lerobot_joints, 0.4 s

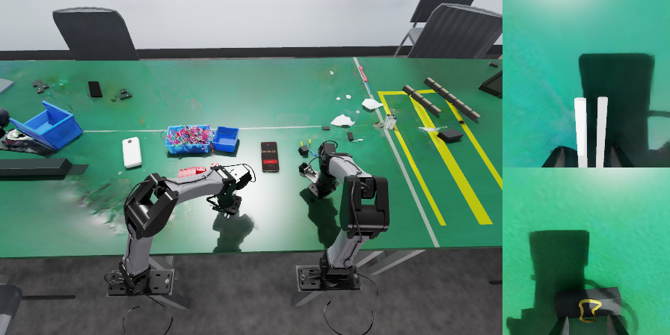R joints -2 99 60 -49 1 -40, 294 -320 31, 1 0 -100, 60 -80 1, 32. L joints -49 118 81 -53 1 -29, 247 31 13, -1 1 -100, -34 -94 0, 38. Camera -164 -46 989, 52 -2 -85, -3 -100 0
{"right_j1.pos": -2.2, "right_j2.pos": 99.2, "right_j3.pos": 60.0, "right_j4.pos": -49.4, "right_j5.pos": 0.7, "right_j6.pos": -39.7, "right_grip.pos": 34, "left_j1.pos": -48.7, "left_j2.pos": 117.5, "left_j3.pos": 80.6, "left_j4.pos": -52.8, "left_j5.pos": 0.7, "left_j6.pos": -29.0, "left_grip.pos": 41}

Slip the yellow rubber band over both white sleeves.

{"right_j1.pos": -2.2, "right_j2.pos": 100.9, "right_j3.pos": 60.4, "right_j4.pos": -49.3, "right_j5.pos": 1.1, "right_j6.pos": -39.1, "right_grip.pos": 36, "left_j1.pos": -48.7, "left_j2.pos": 117.5, "left_j3.pos": 80.6, "left_j4.pos": -52.8, "left_j5.pos": 0.7, "left_j6.pos": -29.0, "left_grip.pos": 42}
